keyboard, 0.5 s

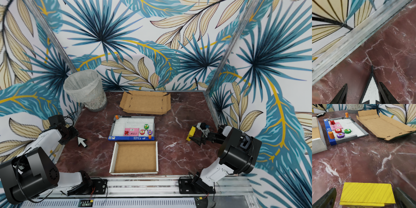R 258 712 329, -80 39 45, 49 0 87, 89. L -553 732 304, -35 89 28, 64 1 77, 46. Camera 798, 1 78 62, 100 -1 0

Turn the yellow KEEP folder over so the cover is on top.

R> f6
